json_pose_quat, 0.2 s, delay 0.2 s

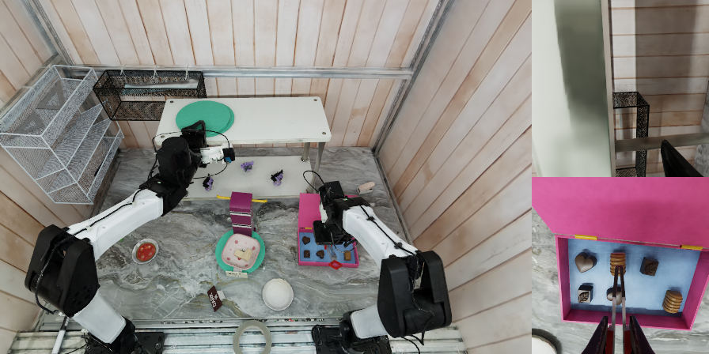R 270 -265 87, 16 0 -99, 2 -100 0, 20. L 498 108 327, 98 -18 -8, -8 2 -100, 69. Camera -118 -57 882, 63 -2 -78, -2 -100 1
{"right": {"position": [0.270, -0.265, 0.087], "rotation": [0.001, 0.997, 0.012, 0.082], "gripper": 0.020}, "left": {"position": [0.498, 0.108, 0.327], "rotation": [0.433, -0.469, 0.568, -0.519], "gripper": 0.069}}

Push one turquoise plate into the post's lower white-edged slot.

{"right": {"position": [0.271, -0.265, 0.087], "gripper": 0.013}, "left": {"position": [0.486, 0.109, 0.302], "rotation": [0.432, -0.475, 0.575, -0.507]}}
